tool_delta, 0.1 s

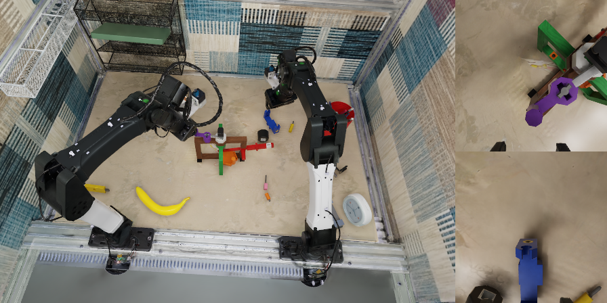R 192 832 680, -15 95 26, 92 4 39, 44. L -105 732 497, 33 87 36, 74 0 -68, 33. Camera 946, 2 87 49, 100 -2 0

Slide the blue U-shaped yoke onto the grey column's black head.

R498497521497494497501 L500500500500500500501
